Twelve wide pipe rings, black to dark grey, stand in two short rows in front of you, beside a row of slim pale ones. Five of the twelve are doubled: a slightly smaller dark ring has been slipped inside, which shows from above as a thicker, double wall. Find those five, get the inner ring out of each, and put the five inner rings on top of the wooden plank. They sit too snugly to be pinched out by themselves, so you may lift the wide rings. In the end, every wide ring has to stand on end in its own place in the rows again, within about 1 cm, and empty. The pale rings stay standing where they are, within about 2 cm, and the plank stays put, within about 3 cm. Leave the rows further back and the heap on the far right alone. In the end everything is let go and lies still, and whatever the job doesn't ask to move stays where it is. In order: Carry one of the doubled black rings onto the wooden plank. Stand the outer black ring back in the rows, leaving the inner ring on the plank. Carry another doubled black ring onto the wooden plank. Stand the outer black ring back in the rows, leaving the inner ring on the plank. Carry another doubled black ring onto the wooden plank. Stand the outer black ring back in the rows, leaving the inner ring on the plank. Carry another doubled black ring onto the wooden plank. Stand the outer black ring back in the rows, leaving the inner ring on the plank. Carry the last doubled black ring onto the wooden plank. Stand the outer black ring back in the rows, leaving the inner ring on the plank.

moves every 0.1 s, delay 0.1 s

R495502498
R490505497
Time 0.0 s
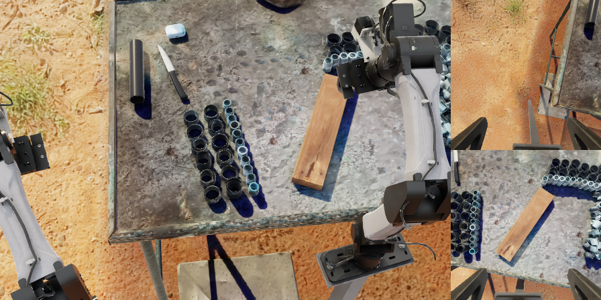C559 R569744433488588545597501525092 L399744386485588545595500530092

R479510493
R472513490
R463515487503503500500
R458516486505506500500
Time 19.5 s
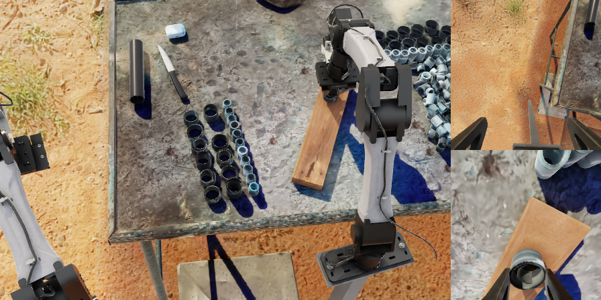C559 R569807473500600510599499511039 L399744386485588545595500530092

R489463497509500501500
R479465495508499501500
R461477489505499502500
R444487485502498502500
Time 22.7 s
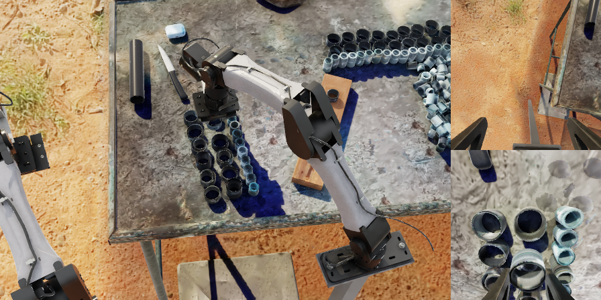C559 R492806451495599513597502523039 L399744386485588545595500530092

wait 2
R501503500500499500506
R502507500499499499500
R502512500498499498500
R502518499498499498500
R502519499497499497500
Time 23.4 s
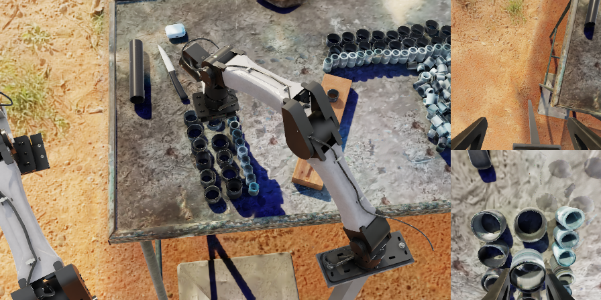C559 R493807451496599512597501523039 L399744386485588545595500530092

R502517500498499498500
R501514500
R500510501
R500507501
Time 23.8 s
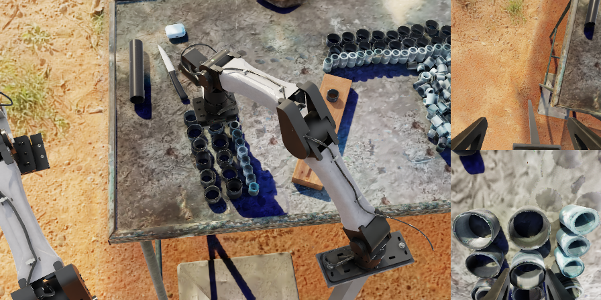C559 R493811451498600510597499523039 L399744386485588545595500530092

R500507501
R500506501
R501506501
R500506501
R500506501
R501507500
R501506500
R501503500
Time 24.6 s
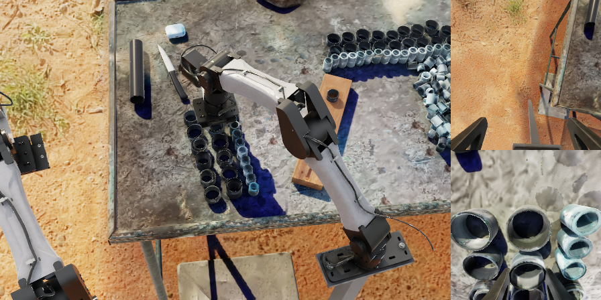C559 R493812450499600509597499523039 L399744386485588545595500530092

hold
hold
hold
hold
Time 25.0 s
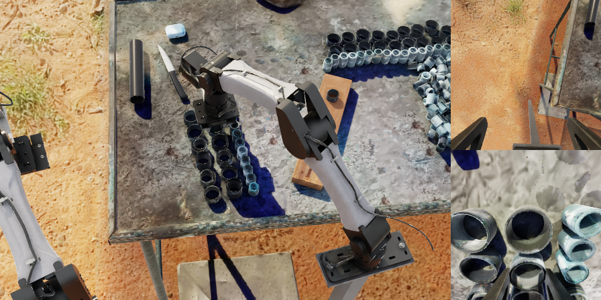C559 R493813450499600509597499524039 L399744386485588545595500530092

R500499501500500500514
R500499501500500500509
R500499500
hold
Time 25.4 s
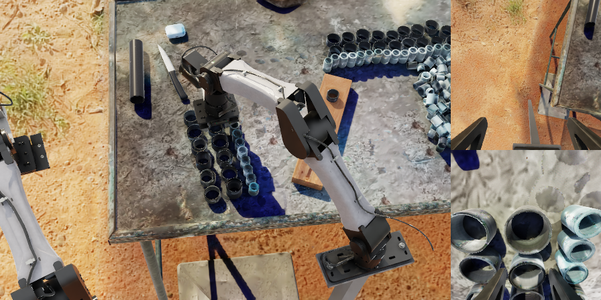C559 R493813451498600509597499524049 L399744386485588545595500530092

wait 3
R499492501501500501500
R498485502502500502500
R495473502504500504500
R493460504507500507500
R479455490507500508495
R465451476507500509495
R456456464506501508492
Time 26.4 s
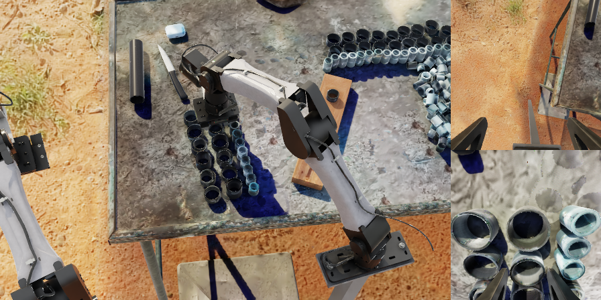C559 R492811450497599511597500524045 L399744386485588545595500530092

R452465457504501507492
R467477466502503503492
R484487480500505501492
R497491494500506500492
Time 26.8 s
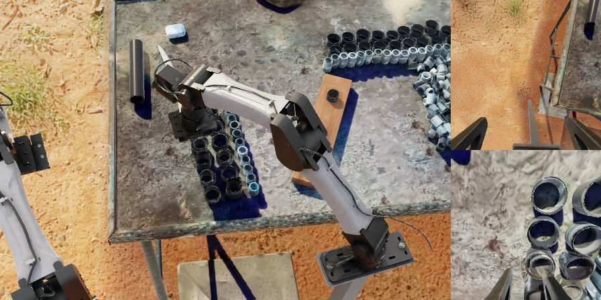C559 R477806437491599513596504529034 L399744386485588545595500530092

R504494500500506499494
R504495500500505499500
R504495501500504499500
R504495500500504499500
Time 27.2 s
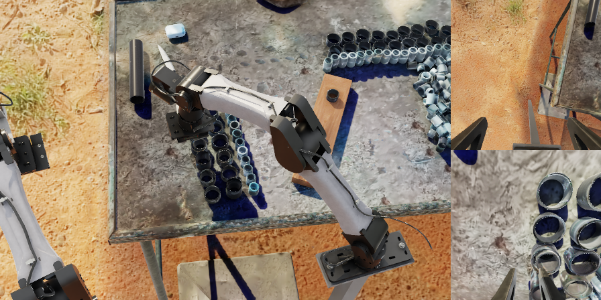C559 R476805437491599513596505527027 L399744386485588545595500530092

R504495500500504499500
R503495501500503499500
R502495501
R500496501
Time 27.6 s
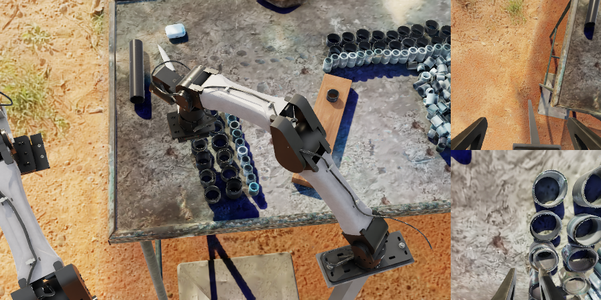C559 R477804436492599513597504525027 L399744386485588545595500530092

hold
hold
hold
hold
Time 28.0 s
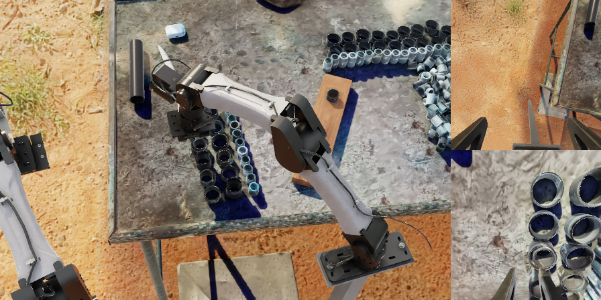C559 R478804437493599513597504524027 L399744386485588545595500530092

R501504501499500499500
R502508502
R503515501498500497500
R504521500497500496500
R503524498497499495500
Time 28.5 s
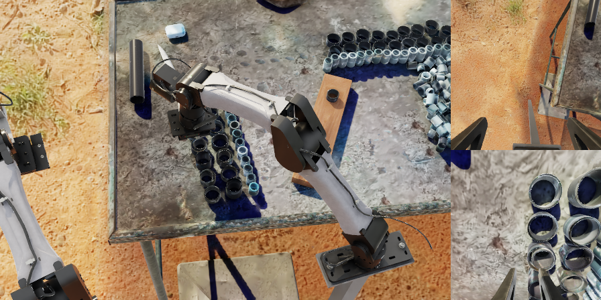C559 R478804437494599513597503523027 L399744386485588545595500530092

R503523497497499496500
R502516498498499497500
R501512498
R501510498
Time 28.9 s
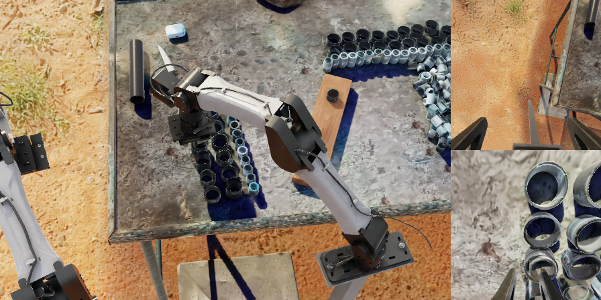C559 R479809437497599511597501523027 L399744386485588545595500530092

R501509498
R501509498
R501509498
R501509498
R501509498
R501509498
R501508499
R500506499
R499503500
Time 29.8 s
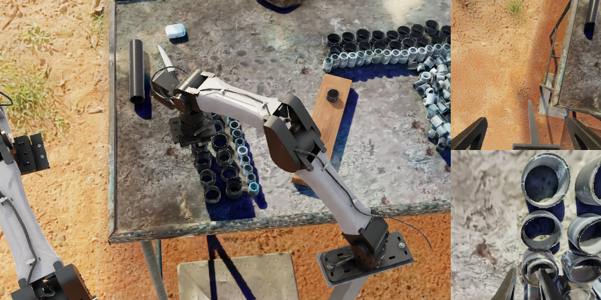C559 R480811436499600509597499523027 L399744386485588545595500530092

hold
R498499501
R499498501
hold
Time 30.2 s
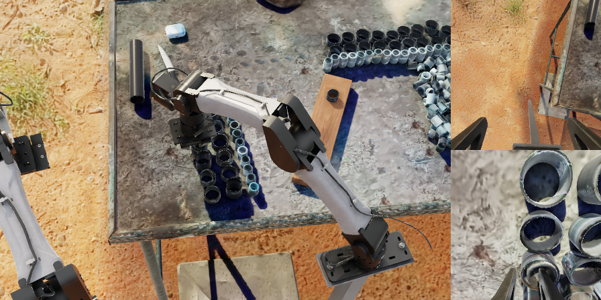C559 R480812436499600509597499523027 L399744386485588545595500530092

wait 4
R499499500500500500495
R499499500500500500495
R499499500500500500492
R498498501500500500492
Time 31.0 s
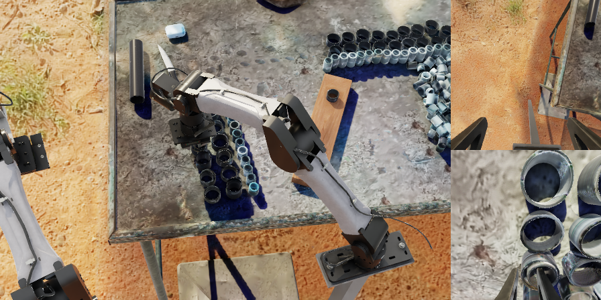C559 R480812436499600509597499524021 L399744386485588545595500530092

R498498501500500501492
R498499501500500501493
R499499500500500500495
R499499500500500500495
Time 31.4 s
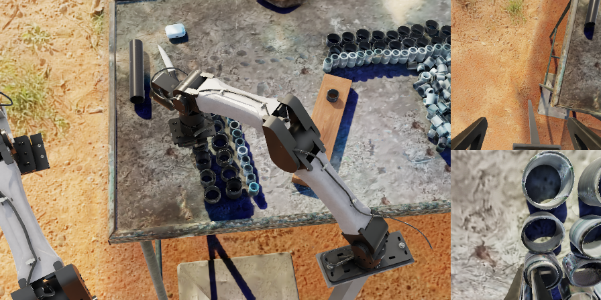C559 R479812436499600510597499524009 L399744386485588545595500530092

R499499500500500500495
R500499499500500500495
R501500499500500500495
R501500499500500500495
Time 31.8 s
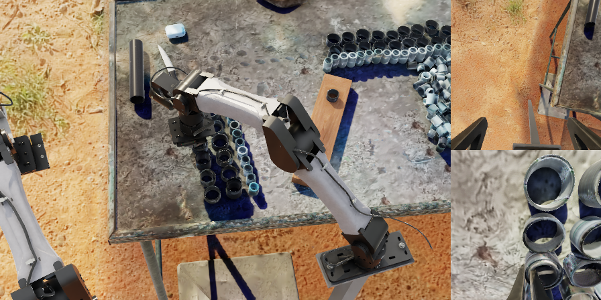C559 R479812437498599510597500524006 L399744386485588545595500530092

R501500499500500500495
R501494499500500500506
R502488499501500501500
R502477499502500503500
R502466499503500504500
R504456499504500506500
R507447500505500507500
R524449505505501507500
R542459509504502504500
R560473516503503502500
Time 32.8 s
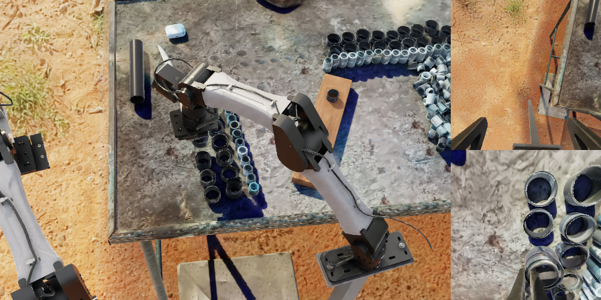C559 R482803437494599513597502524006 L399744386485588545595500530092

R564480523503503503500
R563483525504502504500
R560482524505501505500
R557483523505500505500
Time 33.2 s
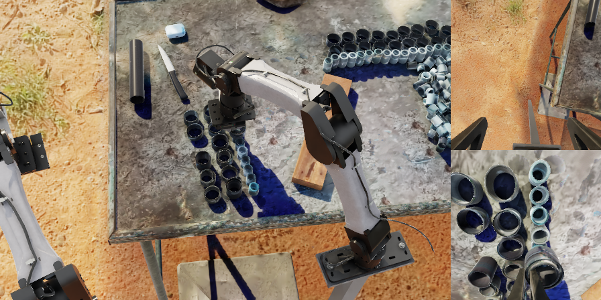C559 R503801441499599511598499518006 L399744386485588545595500530092

R557484522505500504500
R557486521505499504500
R558488520504499504500
R558489519504499504500
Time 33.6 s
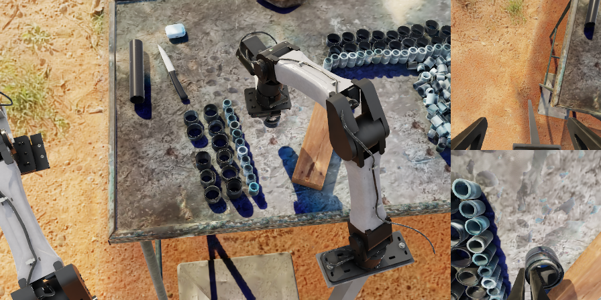C559 R527800450501599512599498513006 L399744386485588545595500530092

R557490520504499504500
R556492519503498504500
R555493518503498503500
R546497515502497503500
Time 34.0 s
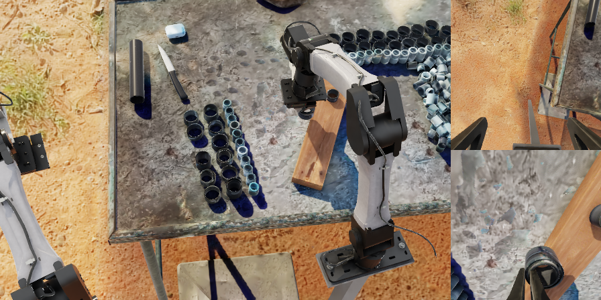C559 R549801457503599512600496508007 L399744386485588545595500530092

R538502511501497503500
R518509505499496503500
R504515502497496503500
R495515499497497504500
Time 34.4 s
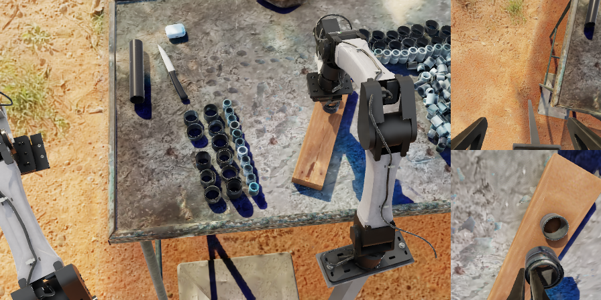C559 R563801460504599512600496507007 L399744386485588545595500530092

R493512499498497504500
R494504499500498504500
R494502499500499504500
R494502499500499504500
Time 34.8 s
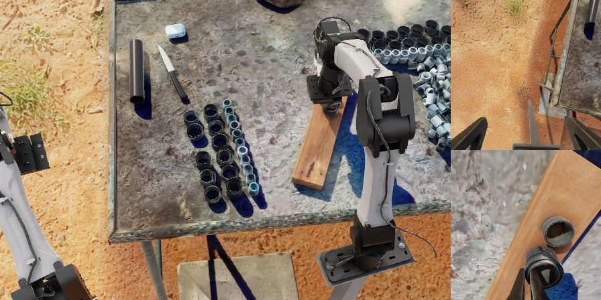C559 R563804460503599509599496509007 L399744386485588545595500530092

R494502499500499504500
R495502498500499503500
R497501498
R498500499
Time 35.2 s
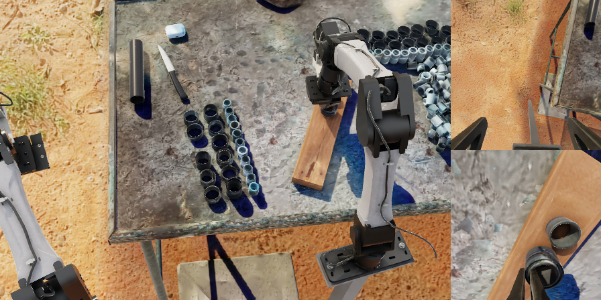C559 R562805460501600509599498510007 L399744386485588545595500530092

R499498501
R500498501
hold
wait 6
R500499500500500500514
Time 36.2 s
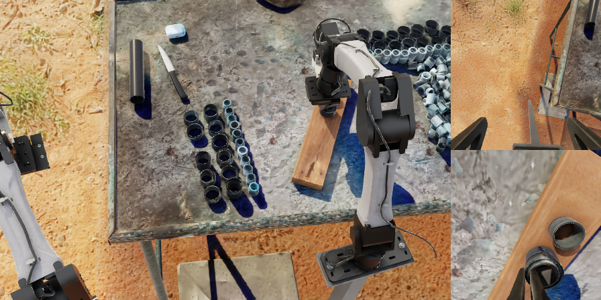C559 R561805460500600509599499511007 L399744386485588545595500530092

R500498500500500500509
hold
hold
hold
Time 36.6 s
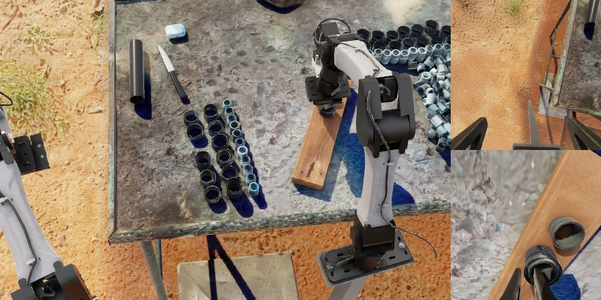C559 R561805460500600509599499511016 L399744386485588545595500530092

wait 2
R500492502503500500500
R500486503505500501500
R499479504507500501500
R500473504508500501500
R503475503508500501500
R506480503506501501500
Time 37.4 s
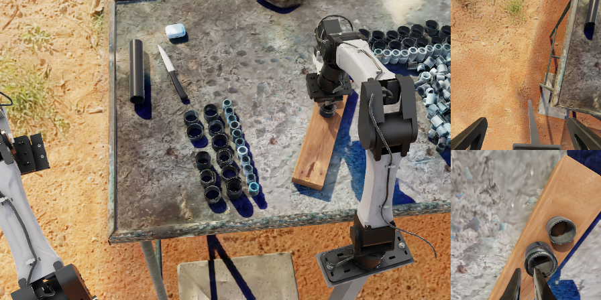C559 R561801461499599514599499511016 L399744386485588545595500530092

R510491503503500500540
R514500503501500500540
R513507502499501499532
R509513500497500499512
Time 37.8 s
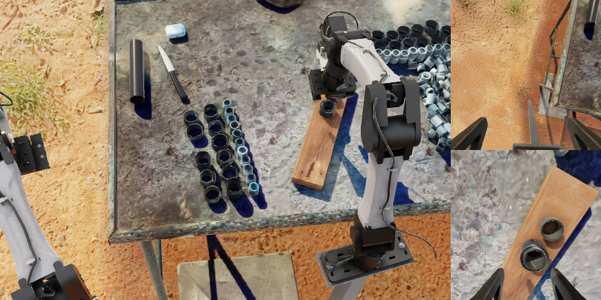C559 R564798461499599517599499511057 L399744386485588545595500530092

R504518499496500499500
R503524498494500499500
R503527497493500499495
R503528497493500499495
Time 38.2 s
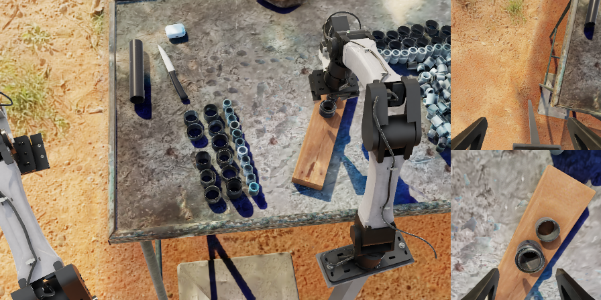C559 R565799462499599516599499511065 L399744386485588545595500530092

R503522497495500499492
R503517498496501500493
R503514497496501500500
R503514497496501500500
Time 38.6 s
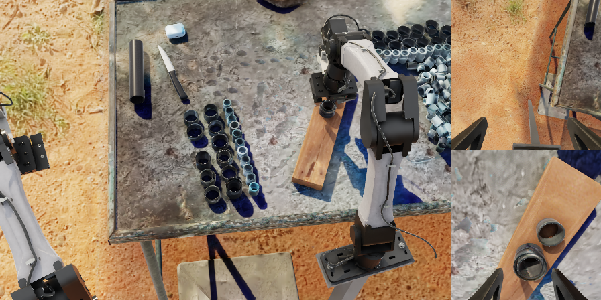C559 R565802461500599513599499511056 L399744386485588545595500530092

R503514497496501500500
R503514497496501500500
R502512497497501500500
R501508498
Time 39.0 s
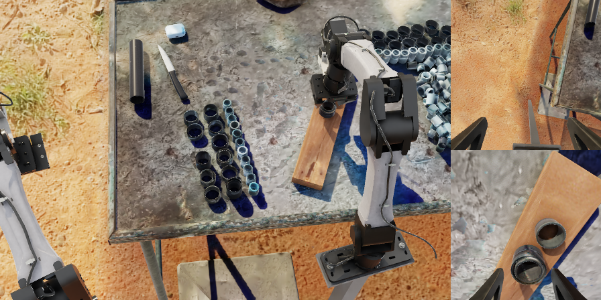C559 R565804461500599511599499511055 L399744386485588545595500530092

R500503499
hold
hold
hold
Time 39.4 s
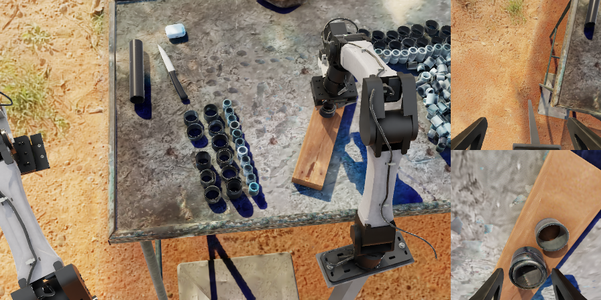C559 R565806461500600510599499511055 L399744386485588545595500530092

hold
R500501499500500500494
R500501499500500500494
R500500499500500500488
R500499501500500500488
R500499501500500500488
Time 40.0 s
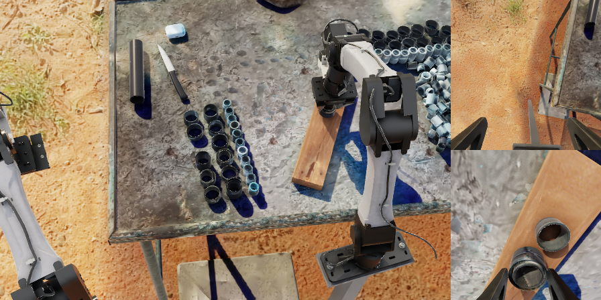C559 R565806460500600509599499511044 L399744386485588545595500530092

R500499501500500500488
R500499501500500500494
R500499501500500500494
R500492500501500500494
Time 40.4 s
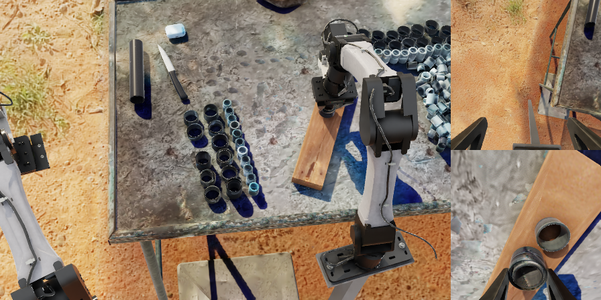C559 R565806460500600509599499511042 L399744386485588545595500530092

R500485500503500500504
R500474500506500501500
R500462501509500501500
R491455498511500502500
R483452495512499502500
R462461488509498502500
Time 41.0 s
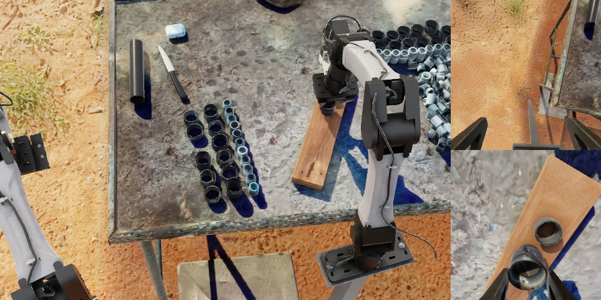C559 R565801461499599515599499511042 L399744386485588545595500530092

R444474480505498502500
R432484474502498502500
R431488472500500502500
R435489473500502502500
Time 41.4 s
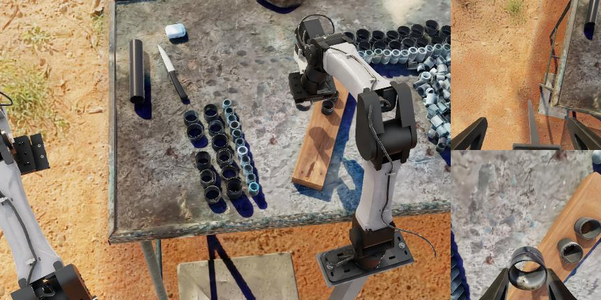C559 R546795457494598520598502518042 L399744386485588545595500530092

R436490476500503502500
R435491480501504501500
R434495482501504501500
R436500480500504499500
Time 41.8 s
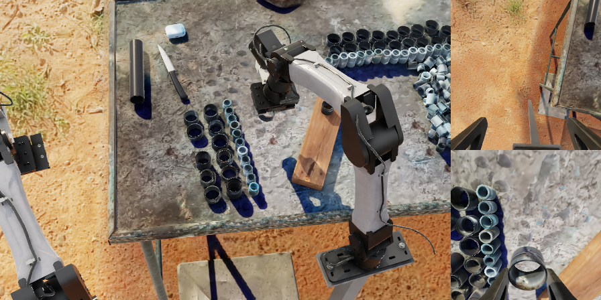C559 R522794449489598518597506523042 L399744386485588545595500530092

R437501480499503498500
R438501482500503498500
R439502482500503498500
R447504482500504497500
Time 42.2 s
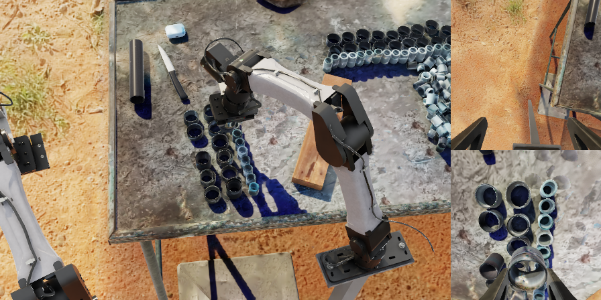C559 R498796443487598516596508526042 L399744386485588545595500530092

R454505484500504496500
R474508489499504495500
R489511493499504494500
R502507496500504494500
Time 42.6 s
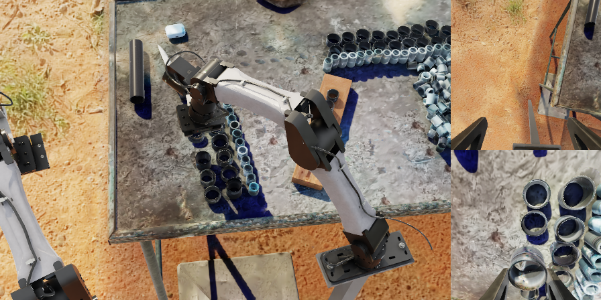C559 R481800438487598514596509527042 L399744386485588545595500530092

R505501500501504495500
R504496501502503496500
R504495502502503497500
R504496501502503497500
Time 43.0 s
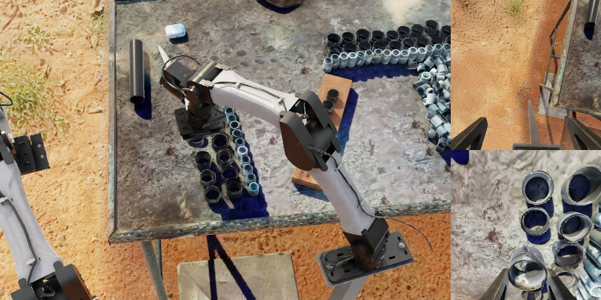C559 R481802437489599512596508526042 L399744386485588545595500530092

R504497501502503496500
R503497501502502497500
R503497501502501498500
R502499499
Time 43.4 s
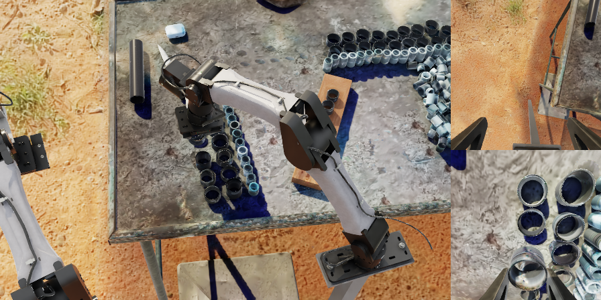C559 R482801438491599513597505524042 L399744386485588545595500530092

hold
hold
R499500498
hold
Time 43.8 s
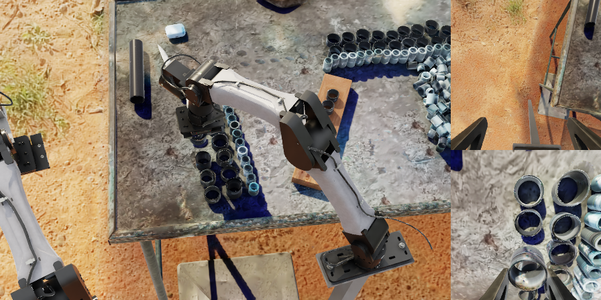C559 R483801438493599514597504523042 L399744386485588545595500530092

hold
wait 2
R501500498500500500506
R501501497
R501501497
